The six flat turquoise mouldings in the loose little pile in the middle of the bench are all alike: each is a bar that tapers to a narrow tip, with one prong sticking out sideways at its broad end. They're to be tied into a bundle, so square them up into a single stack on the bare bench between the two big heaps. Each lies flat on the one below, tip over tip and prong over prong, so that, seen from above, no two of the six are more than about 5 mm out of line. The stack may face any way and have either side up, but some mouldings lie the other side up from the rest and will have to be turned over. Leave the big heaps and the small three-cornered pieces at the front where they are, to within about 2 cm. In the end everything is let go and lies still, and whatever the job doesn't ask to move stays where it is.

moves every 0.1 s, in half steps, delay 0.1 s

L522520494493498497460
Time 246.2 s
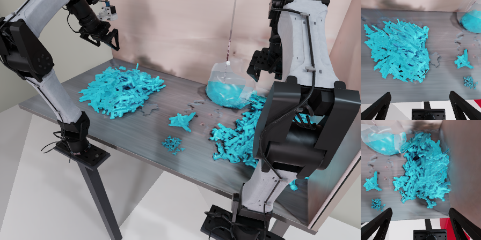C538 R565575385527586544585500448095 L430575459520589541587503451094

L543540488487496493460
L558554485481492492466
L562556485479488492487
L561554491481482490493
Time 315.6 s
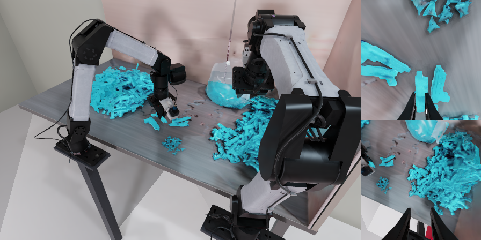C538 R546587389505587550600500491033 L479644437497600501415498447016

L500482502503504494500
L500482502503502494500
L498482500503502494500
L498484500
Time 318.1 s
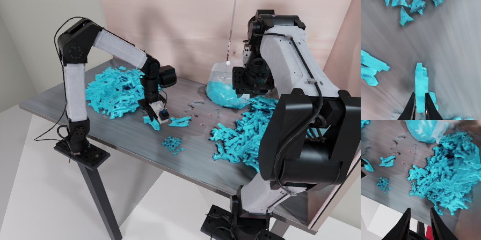C538 R546587389505587550600500491034 L471645434500600502414501449016

L498510502
L496510499
L496510499
L496508499
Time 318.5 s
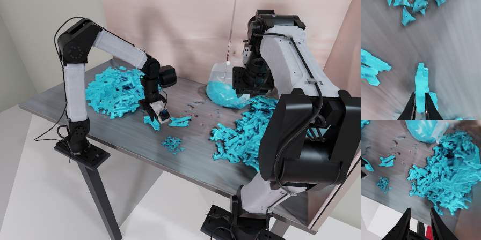C538 R546587389505587550600500491034 L471645434500600502414501449016

L496508499
L496506499
L498504500
hold
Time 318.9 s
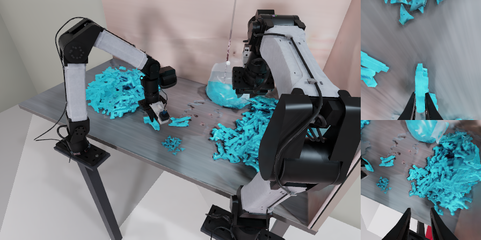C538 R546587389505587550600500491034 L471646434499600502414500449016

hold
hold
hold
L500500500500500500528
L500500500500500500528
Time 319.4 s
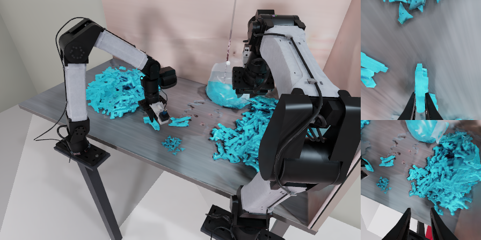C538 R546587389505587550600500491034 L471647434499600502414500449020

L500500500500500500518
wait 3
L500486500
L500474500
L502448500
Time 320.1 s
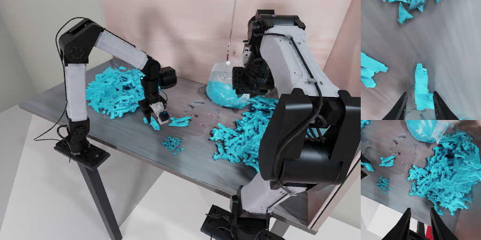C538 R546587389505587550600500491034 L470646434498600502414500449042

L506424501502498498500
L508430502
L504448499502496498500
L503468494500492500500
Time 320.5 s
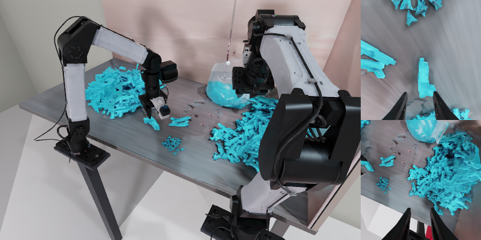C538 R546587389505587550600500491034 L472640435498600502414500448042

L507478495500488500500
L523484496502474498500
L537490497503462496500
L547498497502454498500
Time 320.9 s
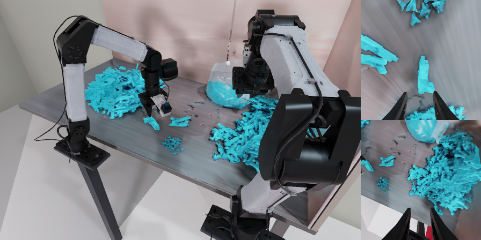C538 R546587389505587550600500491034 L473638435498600502419500441042

L551502498500448498500
L553502498500446498500
L553498498501444496500
L552498496501444496500
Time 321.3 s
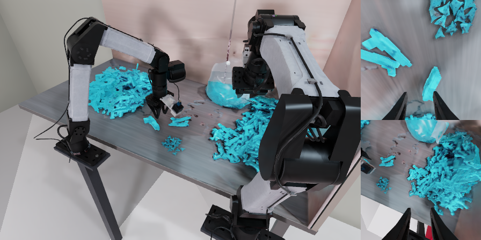C538 R546587389505587550600500491034 L479640435497600502433500426042

L552498494501442496500
L550500493500442498500
L552500494500442498500
L538496495500458498500
